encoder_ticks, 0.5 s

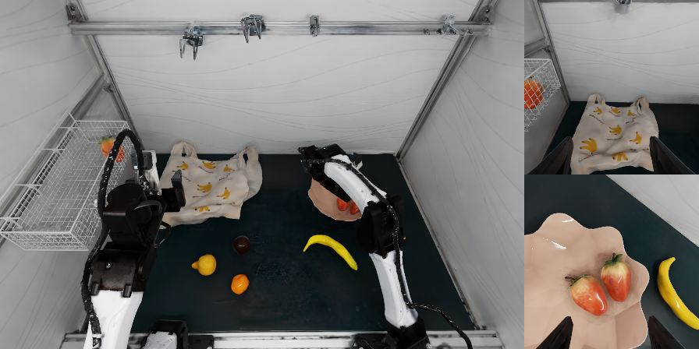R joints 23 136 129 -89 42 76, 448 -231 141, 19 -64 -74, -81 -53 25, 68. L joints -4 48 66 -28 -5 0, 293 297 408, 98 2 -18, 2 -100 0, 71. Camera -128 74 902, 65 -1 -76, -1 -100 1
2307,3592,3516,1031,2530,2918,68,2002,2593,2798,1724,1992,2047,71

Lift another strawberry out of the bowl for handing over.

2305,3602,3518,1017,2520,2922,68,2002,2593,2798,1724,1992,2047,71
